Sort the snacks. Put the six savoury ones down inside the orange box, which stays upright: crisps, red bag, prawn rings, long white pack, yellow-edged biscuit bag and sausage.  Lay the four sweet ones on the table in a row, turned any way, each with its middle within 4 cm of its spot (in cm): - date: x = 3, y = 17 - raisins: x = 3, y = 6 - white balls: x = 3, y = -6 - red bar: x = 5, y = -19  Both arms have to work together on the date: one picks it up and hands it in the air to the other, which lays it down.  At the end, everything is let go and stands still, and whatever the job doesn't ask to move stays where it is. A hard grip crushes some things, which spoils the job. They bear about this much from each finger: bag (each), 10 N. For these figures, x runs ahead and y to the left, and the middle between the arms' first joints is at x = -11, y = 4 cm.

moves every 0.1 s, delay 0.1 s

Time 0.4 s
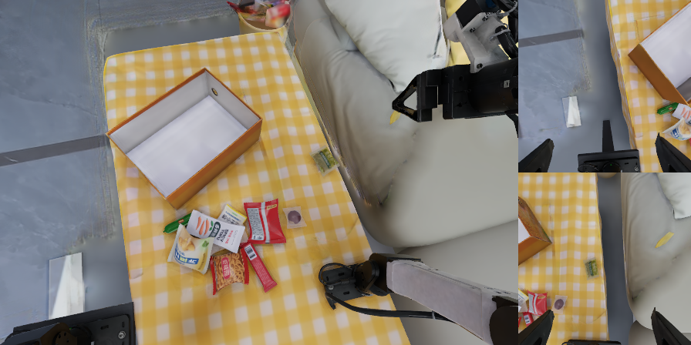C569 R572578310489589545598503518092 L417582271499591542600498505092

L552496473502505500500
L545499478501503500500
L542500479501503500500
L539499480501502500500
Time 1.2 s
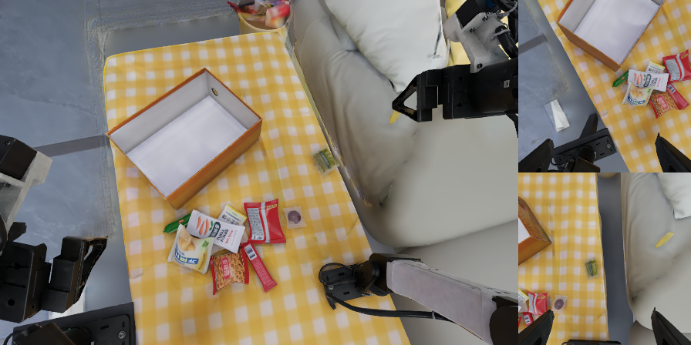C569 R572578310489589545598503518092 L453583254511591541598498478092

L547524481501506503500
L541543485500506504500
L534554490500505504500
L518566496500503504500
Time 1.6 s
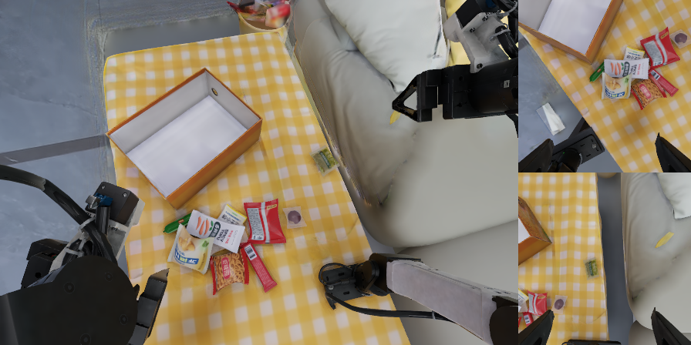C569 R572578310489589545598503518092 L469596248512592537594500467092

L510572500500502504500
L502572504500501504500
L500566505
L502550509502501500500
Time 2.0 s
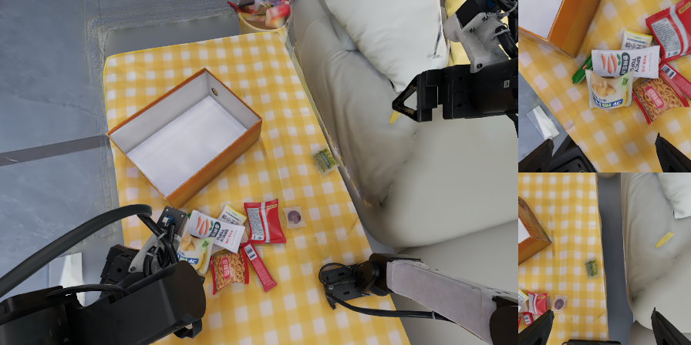C569 R572578310489589545598503518092 L473622249511593536594502466092

L504537512503501499500
L503520510
L498510505
L498502503
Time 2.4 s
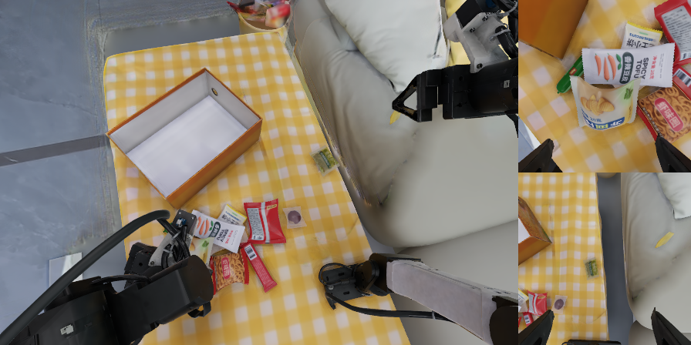C569 R572578310489589545598503518092 L474631251512592537594501466092

L499500503
L499500503
L499500503
L499500503
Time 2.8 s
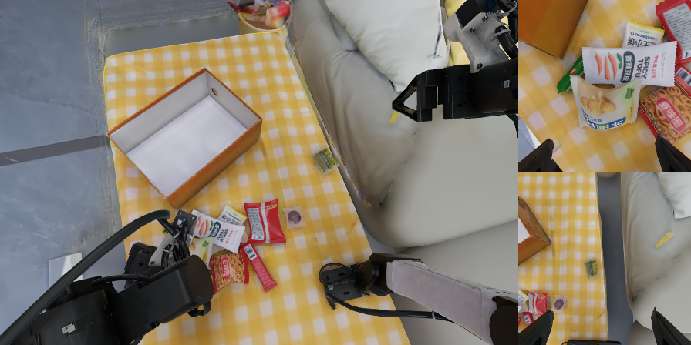C569 R572578310489589545598503518092 L474631251512592537594501466092

L499500502
hold
hold
hold
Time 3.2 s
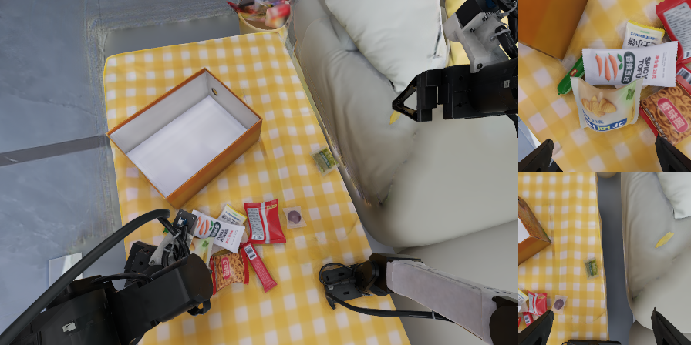C569 R572578310489589545598503518092 L474631251512592537594502465092

hold
hold
hold
L502509501499500501500
L504518502
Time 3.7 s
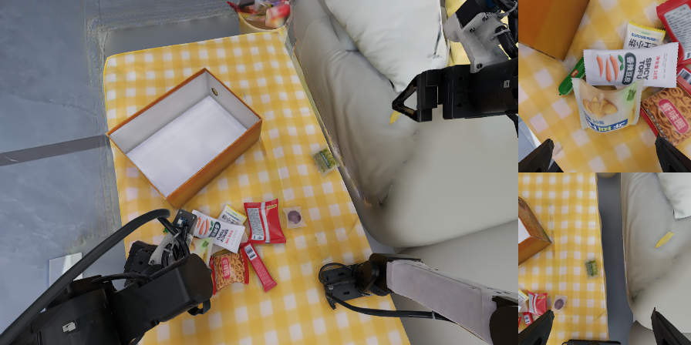C569 R572578310489589545598503518092 L474631252513591538594501465092

L504528505
L502532507498501503500
L501529508498501503500
L502525507498501502500
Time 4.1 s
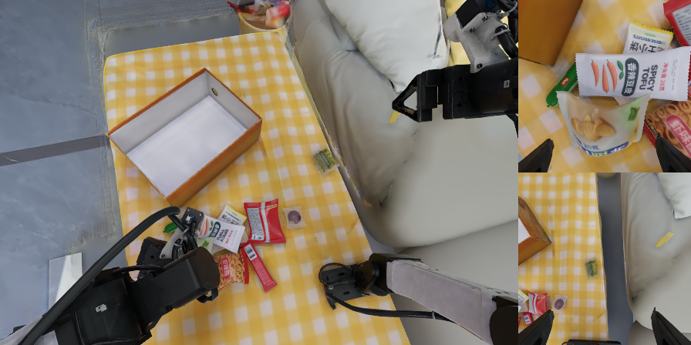C569 R572578310489589545598503518092 L476640255512591539594502466092

L503520506
L504518504498501500500
L503512501
L501508497
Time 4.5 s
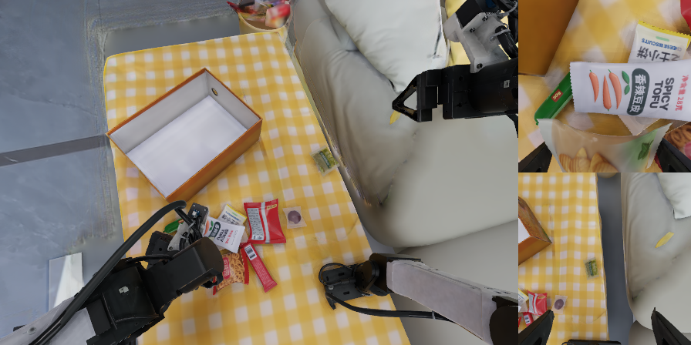C569 R572578310489589545598503518092 L477646258512591540594503466092

L501504496497501500495
L502504496497501500495
L502503496498501500495
L502503496497501500495
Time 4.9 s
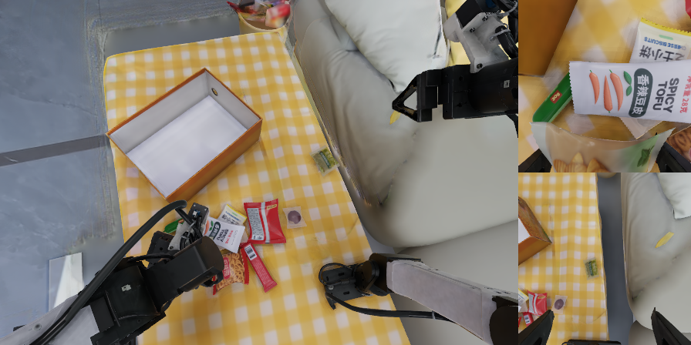C569 R572578310489589545598503518092 L477646258511591540594503466086

L502503497498501499495
L502502497498501499495
L501502497498501500495
L501502498498501500495
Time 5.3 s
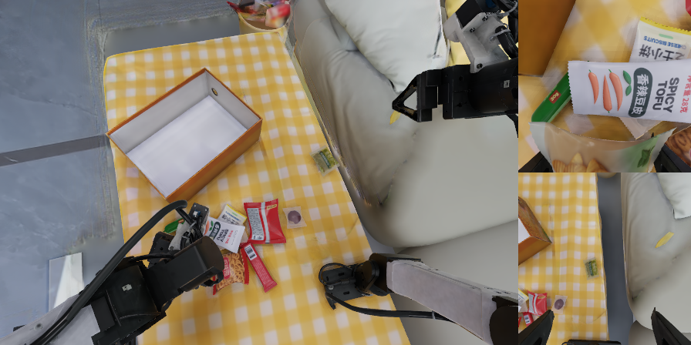C569 R572578310489589545598503518092 L477646258512591539594503466080

L501502498498500500495
L501502498499500500495
L501501498499500500495
L501501498499500500495
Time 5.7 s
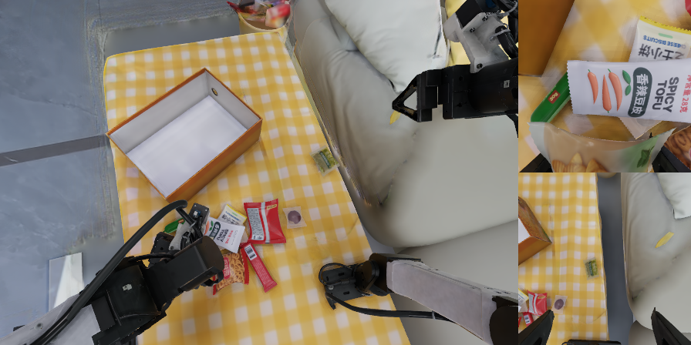C569 R572578310489589545598503518092 L477646258512591539594503466078

L501491498499500500509
L501481498
L502471500
L505462505503499496500
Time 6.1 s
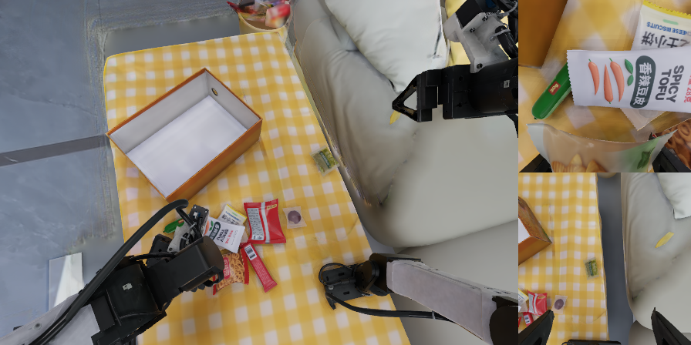C569 R572578310489589545598503518092 L475646255508594533593505465078

L509464510506499494500
L509471511507499494500
L505480509507499496500
L503483509506499497500
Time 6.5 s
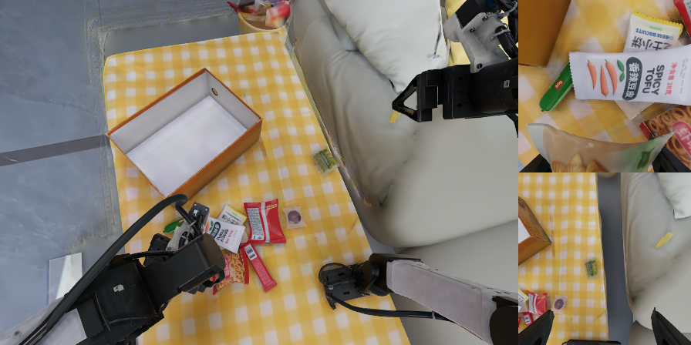C569 R572578310489589545598503518092 L476641255510594532593502464078

L503483509506499497500
L503483509506499497500
L502485508506499497500
L500489507505499499500
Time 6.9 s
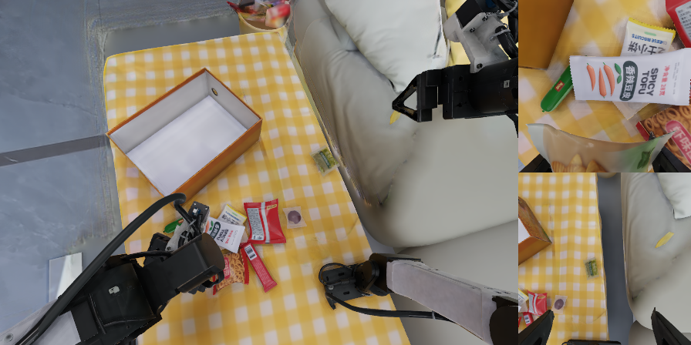C569 R572578310489589545598503518092 L478638256513593535593500464078

L499495505503499500500
L499498503
L499499502
hold
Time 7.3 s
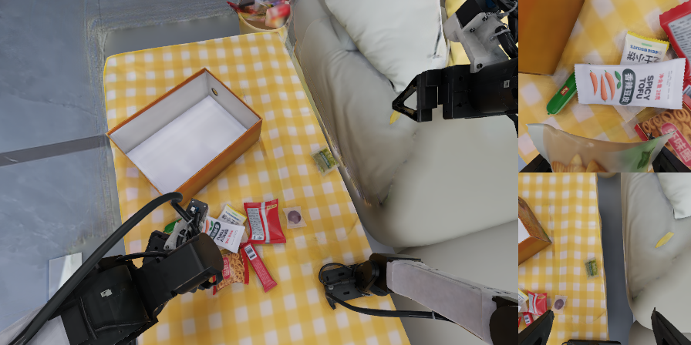C569 R572578310489589545598503518092 L477637257513592537594501465078

hold
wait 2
L503480503501501499500
L507460507502501498500
L508443519503502497500
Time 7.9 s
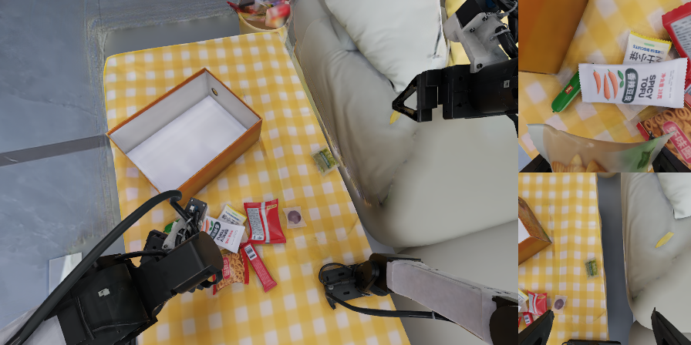C569 R572578310489589545598503518092 L477632258511592537594502465078

L506438527503502497500
L502451539502502499500
L503465548501503500500
L503487558499503502500
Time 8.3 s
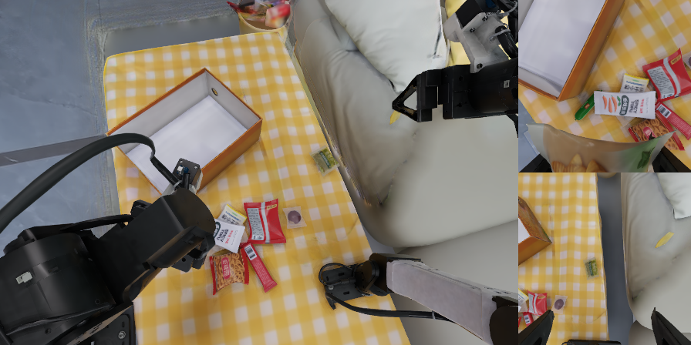C569 R572578310489589545598503518092 L478610272514589544595501469078

L504500563499503502500
L506506567499503501500
L509507571500503499500
L510507573501503498500
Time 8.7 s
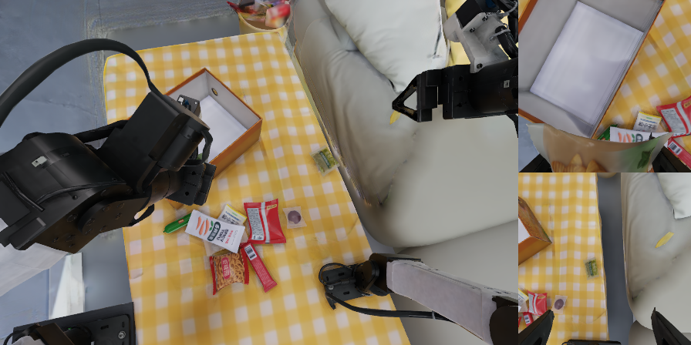C569 R572578310489589545598503518092 L477608296510588546596503472078

L510508573501503498500
L510515571501502498500
L510522570
L510539562498502498500
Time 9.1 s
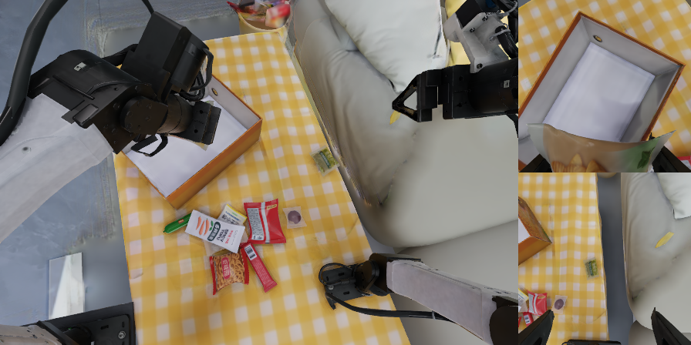C569 R572578310489589545598503518092 L477609322510586550597504474078

L511552555497502498500
L512568541496502499500
L513578531496502499500
L512575517496502499500
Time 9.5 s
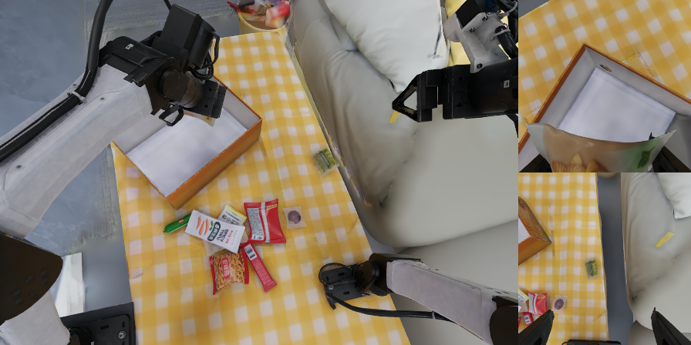C569 R572578310489589545598503518092 L479624340510585552597504476078

L510573506495502499500
L507565498494502499500
L506557496495502499500
L504543493494502499500
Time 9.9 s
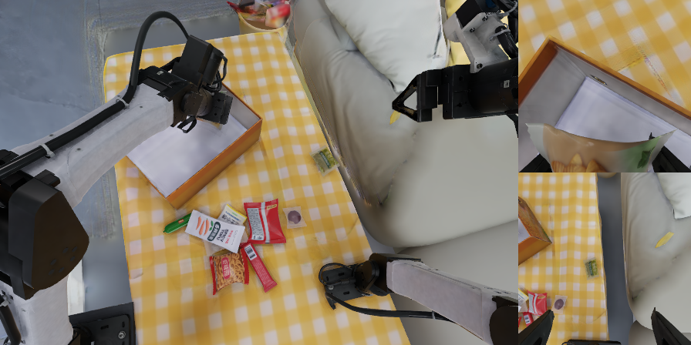C569 R572578310489589545598503518092 L481638344511583554597503476078

L503533492494502500500
L503527492494502499500
L503526492494502499500
L503526492494502499514
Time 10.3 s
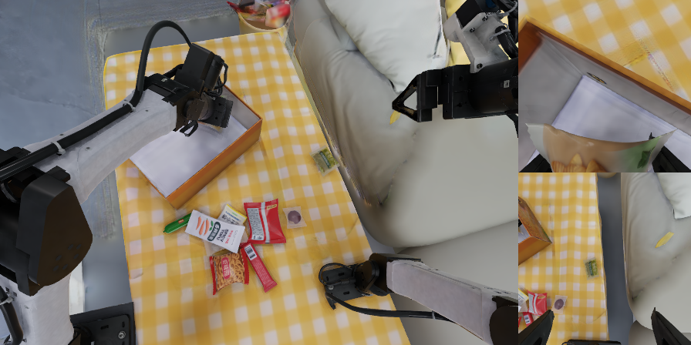C569 R572578310489589545598503518092 L481640344511584554597503476078

L503526492495502500514
L502523492495501500507
L502516494496501500500
L502506497
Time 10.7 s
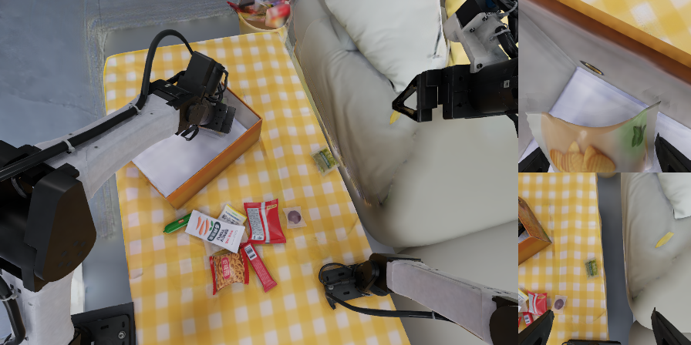C569 R572578310489589545598503518092 L481646342511586550597502475091

L502501499
hold
hold
hold
